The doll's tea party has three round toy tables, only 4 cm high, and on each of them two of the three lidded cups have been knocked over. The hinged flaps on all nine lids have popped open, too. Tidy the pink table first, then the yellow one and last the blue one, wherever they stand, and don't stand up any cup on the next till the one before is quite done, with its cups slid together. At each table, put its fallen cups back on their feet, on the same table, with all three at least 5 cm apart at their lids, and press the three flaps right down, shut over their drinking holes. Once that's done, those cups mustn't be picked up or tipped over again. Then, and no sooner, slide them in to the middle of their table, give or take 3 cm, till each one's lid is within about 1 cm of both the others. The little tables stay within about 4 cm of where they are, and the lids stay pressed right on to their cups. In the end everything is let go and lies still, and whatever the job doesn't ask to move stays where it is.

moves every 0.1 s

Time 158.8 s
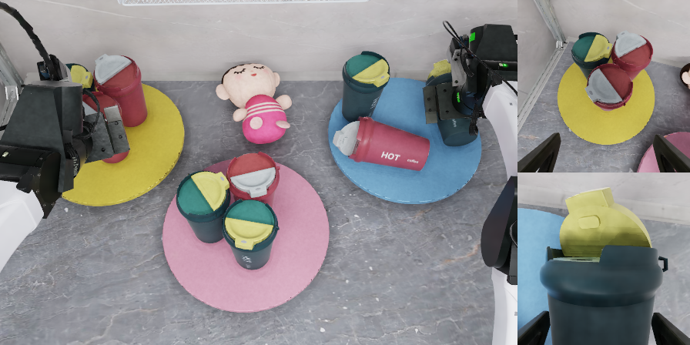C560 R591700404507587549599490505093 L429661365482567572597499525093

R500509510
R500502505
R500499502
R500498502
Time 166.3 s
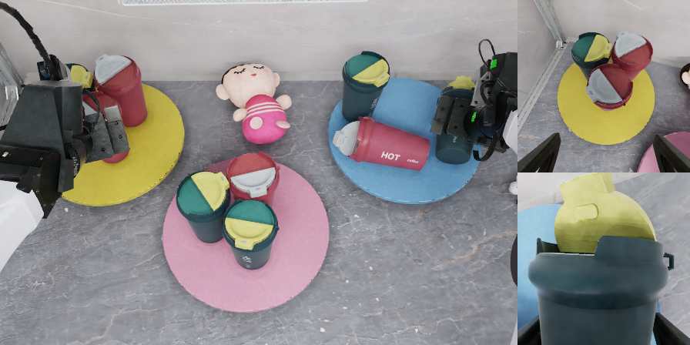C560 R592698391495585553596518480093 L429661365482567572597499525093

R501446477505483483500
R496453481505480480500
R492469482502478478500
R487481481499478477500
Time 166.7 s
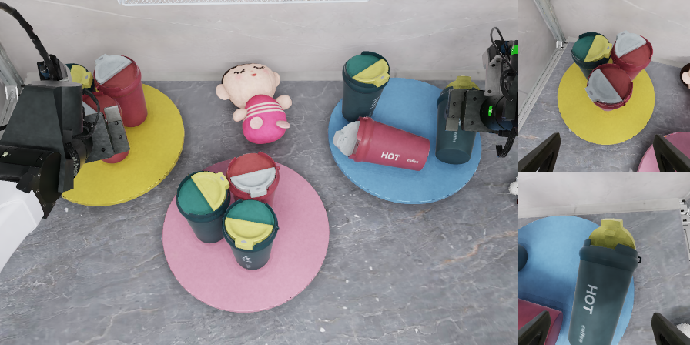C560 R592682387499581559600503497093 L429661365482567572597499525093

R480484481497477477500
R475480483497476477500
R474474484498476478500
R475471484498476478500
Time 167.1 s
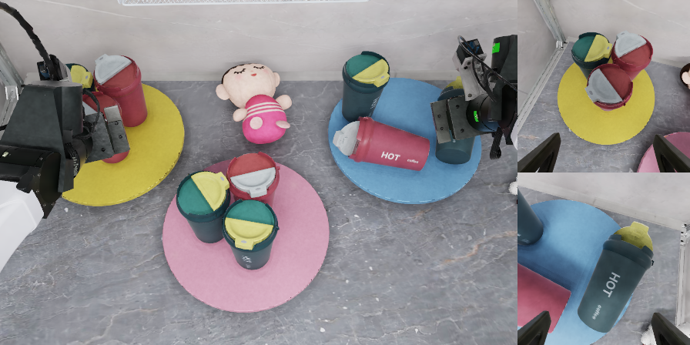C560 R584678383501582558597484520093 L429661365482567572597499525093

R476469485498475478500
R475470487498475479500
R473470489498475480500
R472478489496475481500
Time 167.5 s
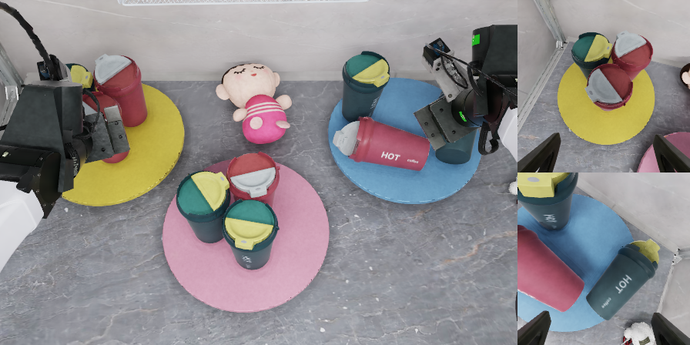C560 R576671380502583556585469543093 L429661365482567572597499525093

R472485489495474481500
R473493489494474482500
R473500490492474482500
R472505491491474482500
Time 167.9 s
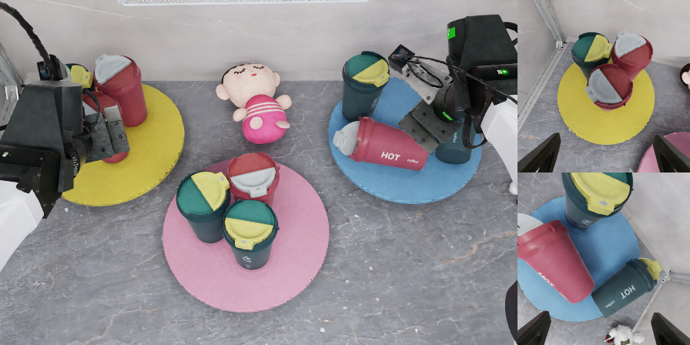C560 R567667378501584554566459563093 L429661365482567572597499525093

R471511493491474483500
R471519492490474483500
R472524491489474483500
R472527494489477485500
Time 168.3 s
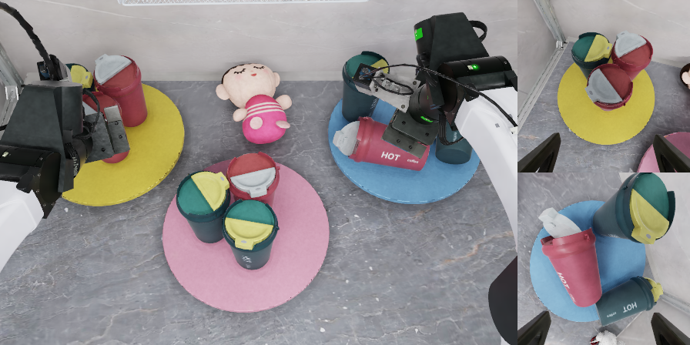C560 R558669377500587549543456579093 L429661365482567572597499525093

R473528496490480488500
R480525497492485491500
R490527497492491493500
R498525498493495495500
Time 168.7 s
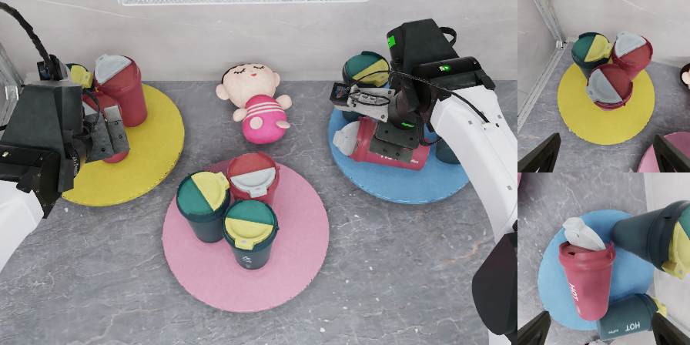C560 R552675377499590544529458586093 L429661365482567572597499525093

R501525499493498496500
R502526499493499496500
R502525499494499496500
R502523498494499497500
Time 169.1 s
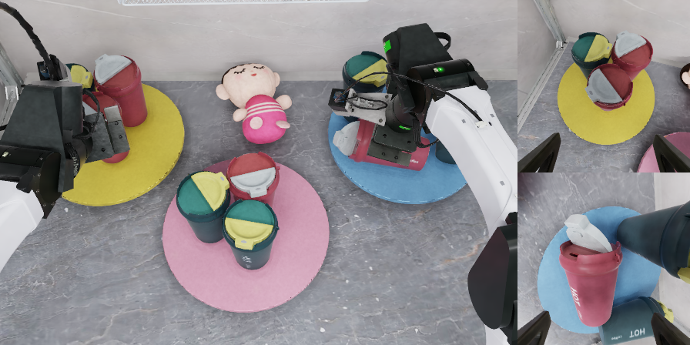C560 R552679377500591541528460587093 L429661365482567572597499525093

R502522498494499497500
R501524498494499497500
R502527498494499497500
R502524498494499497500
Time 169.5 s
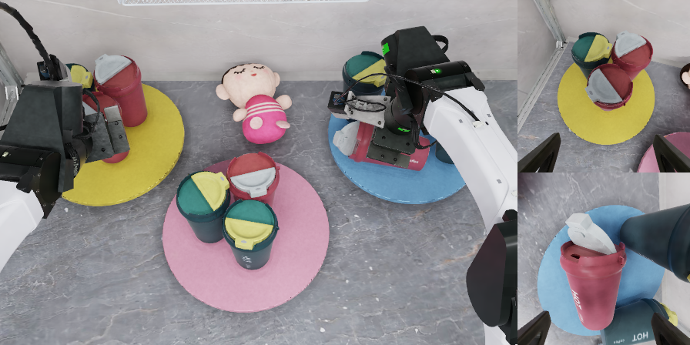C560 R552681377500592540528462588093 L429661365482567572597499525093

R502521498495499497500
R502517499495499497500
R502515499496499497500
R502515498496499497500
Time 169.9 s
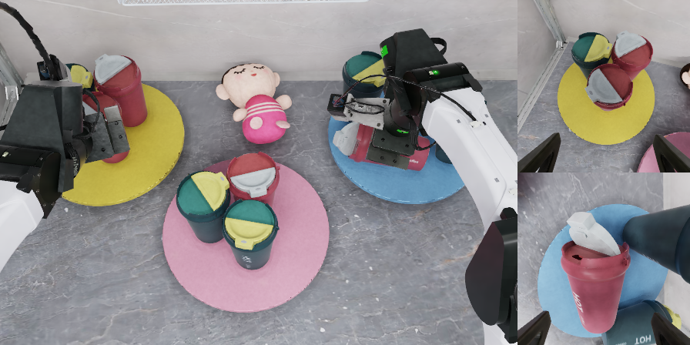C560 R552682377501592539527462589093 L429661365482567572597499525093

R502514498496499497500
R501513498496500498500
R501509498497500498500
R500503498
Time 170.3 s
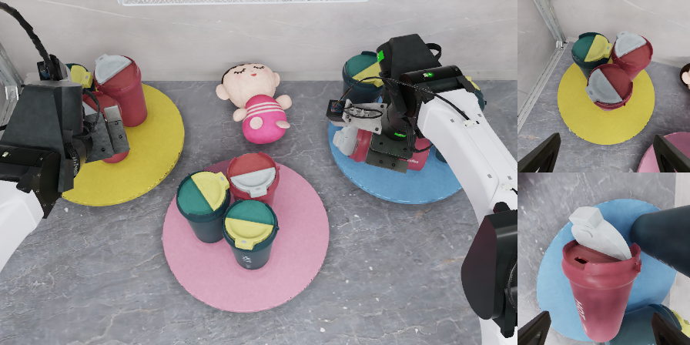C560 R553686377502593536526465590093 L429661365482567572597499525093

R500498498
R499496499
R499496500
R499496501
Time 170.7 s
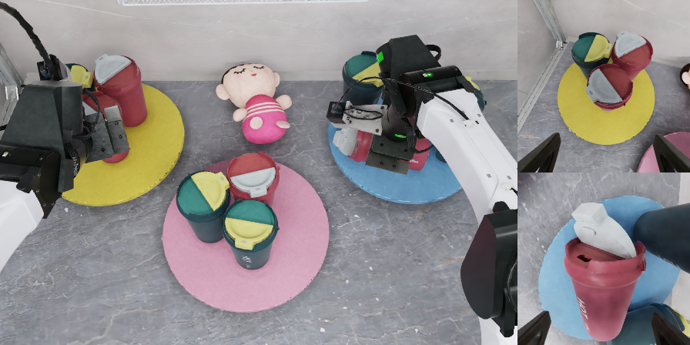C560 R553687376503594535526466590093 L429661365482567572597499525093

R499496501
R499497501
R500498501
R500498501
R500498501
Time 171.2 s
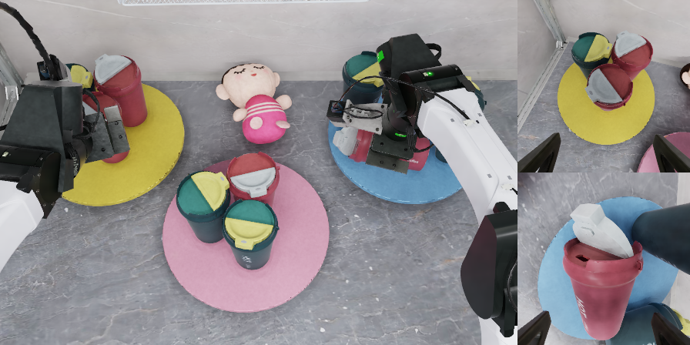C560 R553686376503594535526465590093 L429661365482567572597499525093

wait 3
R499510507501499501500
R499522514502499501500
R499533517
R499543516
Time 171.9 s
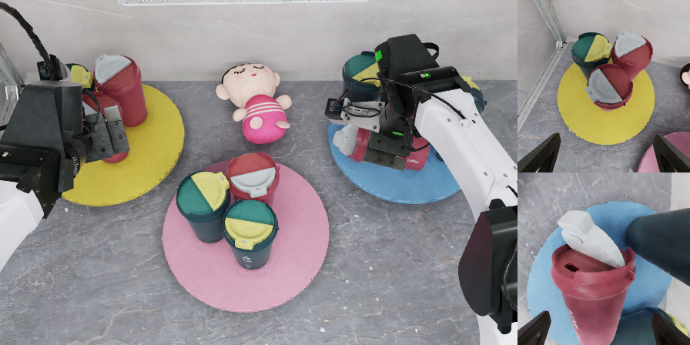C560 R552689380502592538526463589093 L429661365482567572597499525093

R501545511498499500500
R502539508
R502526506
R502517503
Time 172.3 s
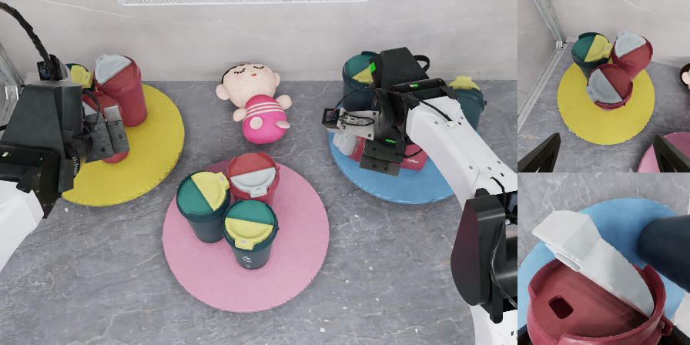C560 R552697382503593537525463590093 L429661365482567572597499525093

R502513501
R502513500
R502513498497500501496
R502513498
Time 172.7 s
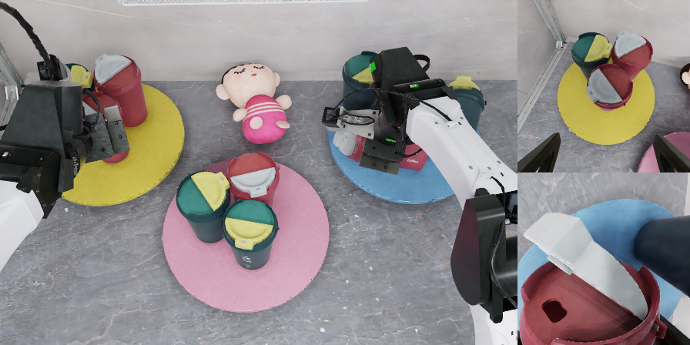C560 R553698383503593538525463589091 L429661365482567572597499525093

R502512498
R501510498
R499505498
R498501499
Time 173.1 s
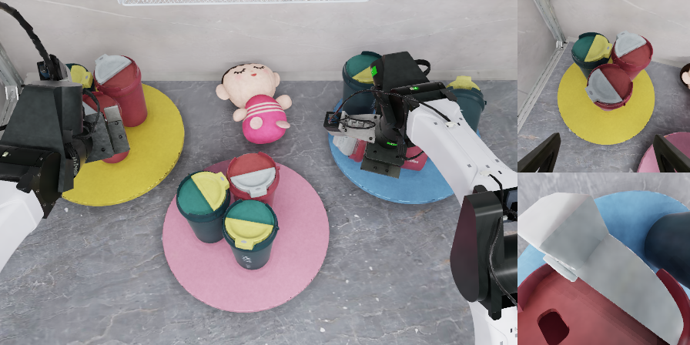C560 R553701382502594535525465590089 L429661365482567572597499525093

R498499500
hold
R499499500501500500464
R499499500501500500464
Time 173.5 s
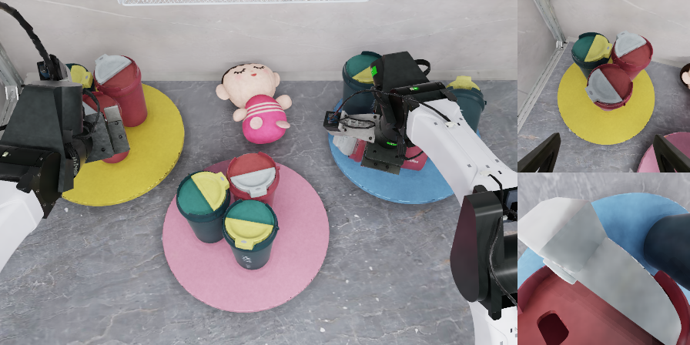C560 R553701382502593536525465590077 L429661365482567572597499525093

R500499500500500500477
R500499499500500500477
R500499499500500500477
R498475497501501500490
R496451495502501501490
R487431494506503506490
R478413497512505511490
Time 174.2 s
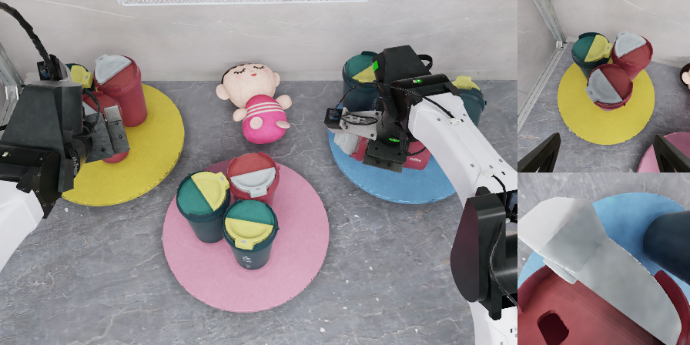C560 R553696380501594533527468591077 L429661365482567572597499525093

R479424499512505511490
R477430497515506516490
R479438497516507520490
R481445496517509524490
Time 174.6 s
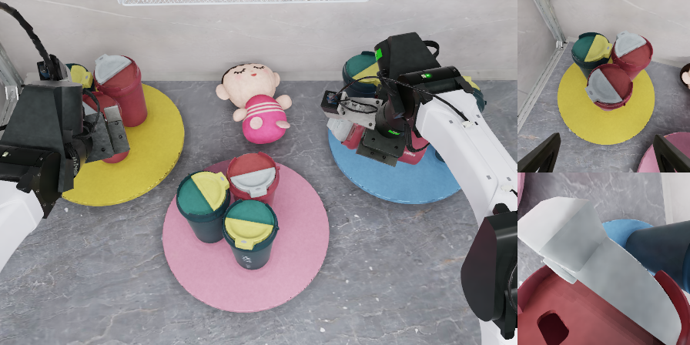C560 R547684377492592539535466587077 L429661365482567572597499525093

R481445499520510526490
R481444504522510528490
R482443506524510529490
R484442508525509530490
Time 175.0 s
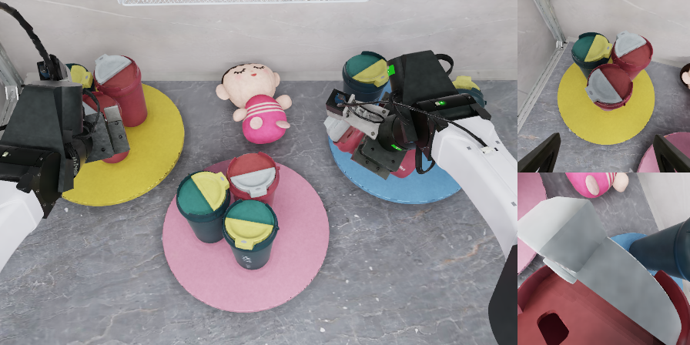C560 R543681372477585548550467580077 L429661365482567572597499525093

R487441508526509531490
R492439508527509531490
R496437508527509531490
R499435506528508532490
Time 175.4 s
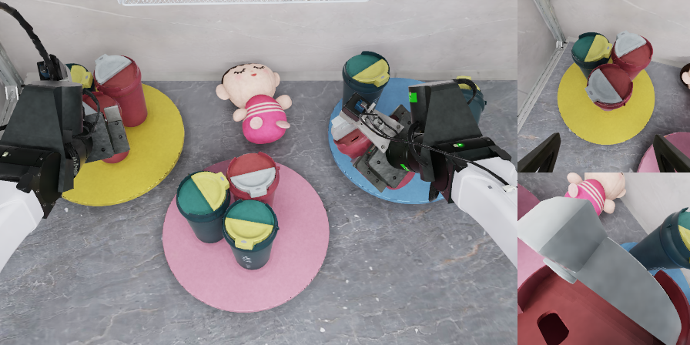C560 R543678368465571561565472571077 L429661365482567572597499525093

R502434505529507532490
R507435503529505532490
R511435503529504531490
R516438503529503531490
